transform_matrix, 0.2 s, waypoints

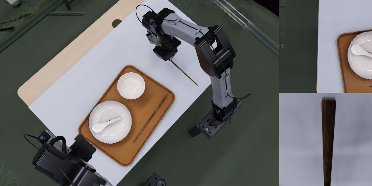R 315 -257 54, -28 0 -96, -4 -100 1, 4. L 273 274 315, 45 0 -89, 1 -100 1, 92. Camera 92 154 1175, 18 -18 -97, -72 -70 0
right matrix: 0.960 -0.035 -0.279 0.315 -0.036 -0.999 0.003 -0.257 -0.279 0.008 -0.960 0.054; gripper: 0.004
left matrix: 0.892 0.014 0.451 0.273 0.015 -1.000 0.001 0.274 0.451 0.005 -0.892 0.315; gripper: 0.092

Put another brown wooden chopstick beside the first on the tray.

right matrix: 0.912 -0.380 -0.157 0.306 -0.358 -0.922 0.148 -0.198 -0.201 -0.079 -0.976 0.121; gripper: 0.000
left matrix: 0.892 0.014 0.452 0.273 0.015 -1.000 0.002 0.275 0.452 0.005 -0.892 0.315
